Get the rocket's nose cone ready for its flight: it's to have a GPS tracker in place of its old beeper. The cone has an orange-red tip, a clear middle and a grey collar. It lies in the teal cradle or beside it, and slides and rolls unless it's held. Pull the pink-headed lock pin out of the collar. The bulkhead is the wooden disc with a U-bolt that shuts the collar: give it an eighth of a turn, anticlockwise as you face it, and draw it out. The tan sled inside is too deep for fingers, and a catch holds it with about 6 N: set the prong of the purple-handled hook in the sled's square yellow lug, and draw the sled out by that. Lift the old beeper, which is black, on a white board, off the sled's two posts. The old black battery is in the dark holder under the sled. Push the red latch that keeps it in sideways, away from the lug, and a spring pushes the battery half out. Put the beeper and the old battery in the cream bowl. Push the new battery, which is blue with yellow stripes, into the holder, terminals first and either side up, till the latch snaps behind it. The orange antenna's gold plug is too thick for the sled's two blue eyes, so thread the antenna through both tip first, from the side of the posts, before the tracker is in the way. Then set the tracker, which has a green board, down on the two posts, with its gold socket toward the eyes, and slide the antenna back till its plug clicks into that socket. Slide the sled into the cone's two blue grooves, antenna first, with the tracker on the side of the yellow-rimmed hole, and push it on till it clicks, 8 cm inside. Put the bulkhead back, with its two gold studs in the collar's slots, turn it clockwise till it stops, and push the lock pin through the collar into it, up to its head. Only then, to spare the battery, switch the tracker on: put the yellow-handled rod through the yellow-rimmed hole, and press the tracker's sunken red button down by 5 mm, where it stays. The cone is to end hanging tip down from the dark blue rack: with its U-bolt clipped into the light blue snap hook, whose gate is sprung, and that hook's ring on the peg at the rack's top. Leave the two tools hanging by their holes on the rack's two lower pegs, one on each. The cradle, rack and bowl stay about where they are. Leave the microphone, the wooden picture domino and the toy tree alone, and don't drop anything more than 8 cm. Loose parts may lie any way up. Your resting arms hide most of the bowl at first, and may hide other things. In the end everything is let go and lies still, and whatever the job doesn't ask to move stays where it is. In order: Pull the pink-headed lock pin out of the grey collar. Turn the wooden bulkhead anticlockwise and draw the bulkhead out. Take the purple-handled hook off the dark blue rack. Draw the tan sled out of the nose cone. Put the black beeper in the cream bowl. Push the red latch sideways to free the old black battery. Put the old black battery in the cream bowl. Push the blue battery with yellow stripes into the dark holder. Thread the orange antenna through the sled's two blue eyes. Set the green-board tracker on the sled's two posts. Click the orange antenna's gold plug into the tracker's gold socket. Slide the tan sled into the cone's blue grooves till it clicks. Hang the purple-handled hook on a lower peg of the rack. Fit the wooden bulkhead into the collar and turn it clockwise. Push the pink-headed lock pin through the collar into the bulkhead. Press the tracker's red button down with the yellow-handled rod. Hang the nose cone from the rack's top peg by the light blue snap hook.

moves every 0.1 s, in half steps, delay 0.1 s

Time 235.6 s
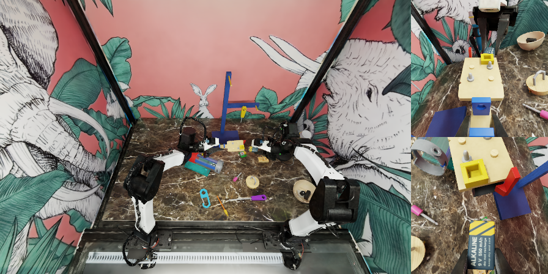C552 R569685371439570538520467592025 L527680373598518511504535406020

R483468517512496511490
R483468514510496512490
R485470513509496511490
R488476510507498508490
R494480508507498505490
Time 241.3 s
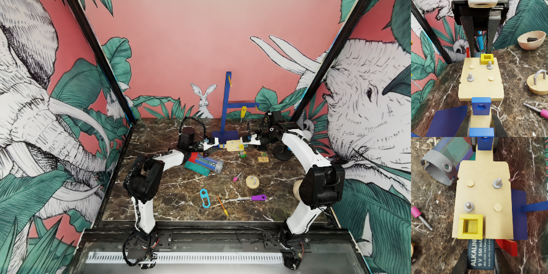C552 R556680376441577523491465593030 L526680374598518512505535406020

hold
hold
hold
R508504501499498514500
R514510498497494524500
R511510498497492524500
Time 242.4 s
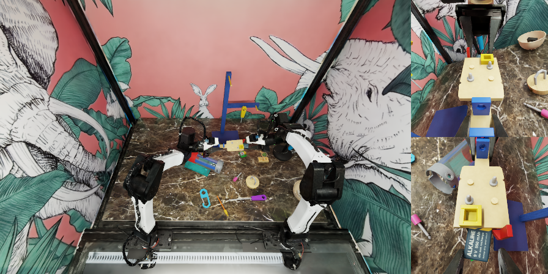C552 R558680376426565519493464593036 L526680374598518512505535406020

R516502494497494521500
R515502495496496517500
R512502492495498510500
R508504491494498505500
R506504492494500502500
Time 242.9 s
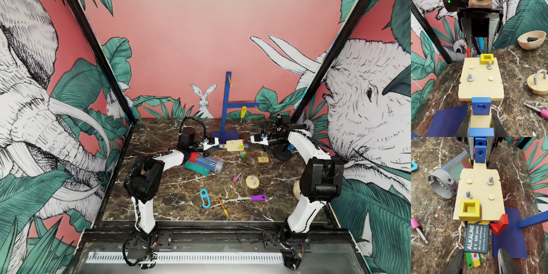C552 R560680377419556517493462592036 L526680374598518512505535406020

R508504493493502501500
R510506494492502499500
R509506495493502498500
R507504496
R503502497
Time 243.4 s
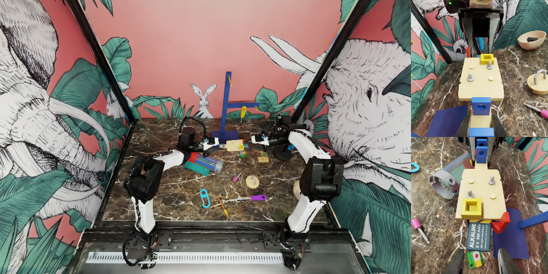C552 R560680376418556516493464593036 L526680374598518512505535406020

hold
hold
hold
R501500502502500499464
R501500502502500499464
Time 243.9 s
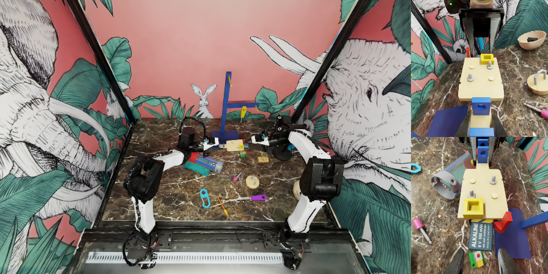C552 R560680376418556515493464593026 L526680374598518512505535406020

R501500502502500499485
R497504497 L498496504
R497504497 L498496504
R499504498 L498496504
R486506499500502497500 L498496504
R473508499 L498496504
R470508499502502496500 L498496504
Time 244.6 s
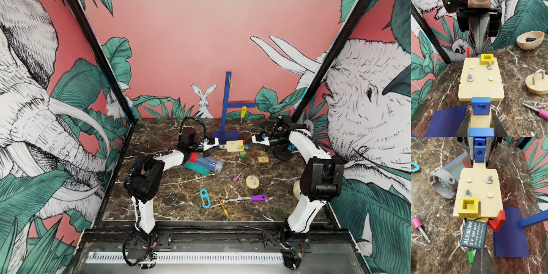C552 R561681377419556516494464593000 L526680374598518511505534406020

R466502498 L502494499
R466496495 L505492493
R466496495 L508492491503506497490
R465496493 L508492488503506497490
R462496490498498504500 L510492487503508497490
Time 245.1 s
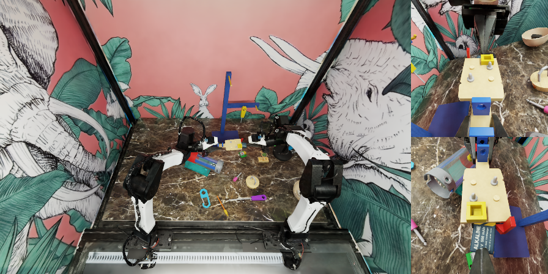C552 R558682378421558519495463593000 L524681376597519515508534406020

R458496488497496505500 L510492487503508497490
R456494485498494507500 L511490485503508497490
R459492486498494507500 L511490485502508496490
R477494491500496506500 L508492488502506496490
R492494497 L500492494503504497490
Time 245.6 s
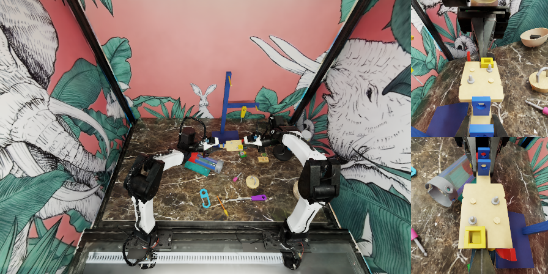C552 R553682376420558516493465593000 L525681375597519514507534406020

R492494497 L500492494
R492494497 L500494494
R492494497 L500494494
R492494497 L500494494
R492494497 L500496494
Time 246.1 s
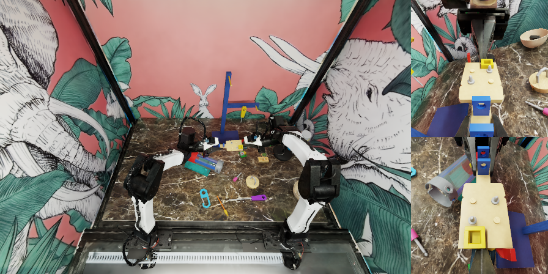C552 R553682376420558516494465594000 L526680375597519514506535407020

R493496498 L500496497
R493496498 L500496497
R493496498 L500498497
R493496498 L500498497
R500504506499494511500 L502498496
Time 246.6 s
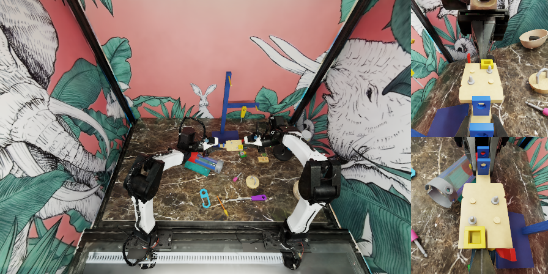C552 R553682376420557517494465593000 L525680375597518513506535407020

R504510510499490520500
R504512510497490521500
R502516517500490518500
R501516520502492511500 L502502496
R501514520504494507500
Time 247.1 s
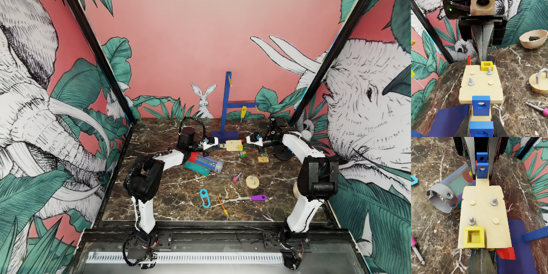C552 R552682377413548513494465594000 L525680375598518513506536407020

R497512515
R492512509502500499500
R487512506 L502502496
R487514503499500496500 L502502496
R489510502
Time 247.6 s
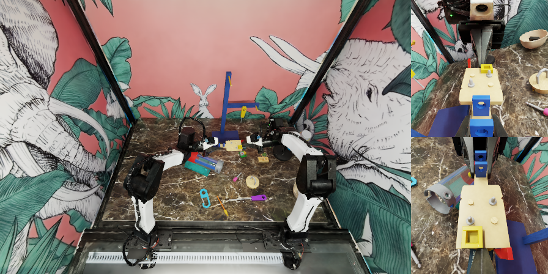C552 R552684378412546512495465594000 L525680375598518513506536407020

R489506502
R489506502
R489506502
R490506501
R490506501
R490506501
R490506501
R497512505502494506500
R501518510502490514500
R502520511502490517500
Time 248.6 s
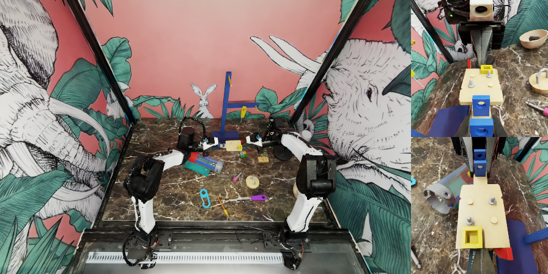C552 R552684378412546512495465594000 L525680375598518513506536407020

R496522511500490516500
R494520508501494507500
R490518506501496504500
R490516506
R485512505501498502500
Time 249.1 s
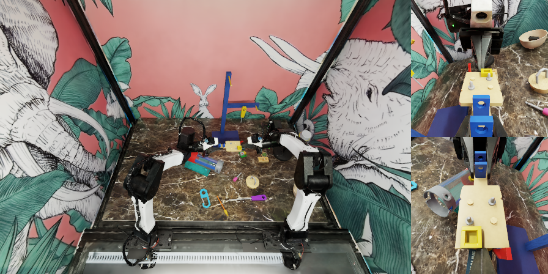C552 R552686379408539509494465593000 L525680375598518513506536407020

R479506503502498499500
R480506501
R482502500
R483502499
R483500499
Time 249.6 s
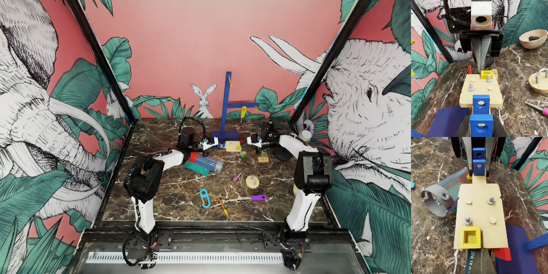C552 R551687379408538510495465593000 L525680375598518513506536407020

R482502497
R482500497
R482502497
R483500496
R483500496
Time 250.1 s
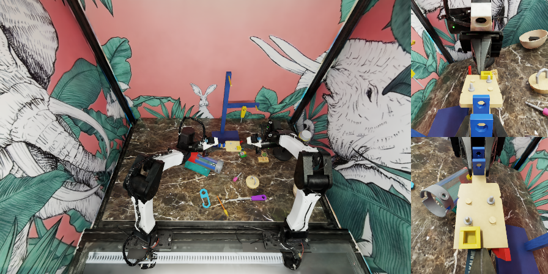C552 R551687379408538510496465593000 L525680375598518513506536407020

R492496494500496500500
R502490490
R509482492501498502500
R517472496
R533466495 L500500500
R547460496501500502500 L496498501
R556458486 L489500496497496500490
